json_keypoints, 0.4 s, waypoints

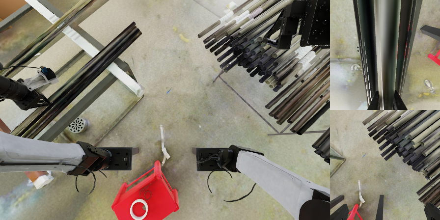R 276 -271 302, 46 1 -89, 0 -100 -1, 95. L 214 463 48, -3 1 -100, -63 -77 1, 17. Camera 65 -10 539, 23 1 -97, 0 -100 -1
{"right": {"points": [220.5, -271.9, 407.8, 276.0, -213.5, 302.0, 276.4, -328.1, 301.0]}, "left": {"points": [217.4, 461.8, 168.0, 201.7, 448.2, 48.4, 225.4, 477.1, 47.8]}}

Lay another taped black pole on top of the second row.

{"right": {"points": [220.5, -271.8, 407.8, 276.0, -213.2, 302.1, 276.5, -327.8, 301.0]}, "left": {"points": [209.2, 456.1, 166.2, 202.5, 449.9, 46.1, 215.4, 465.2, 46.3]}}
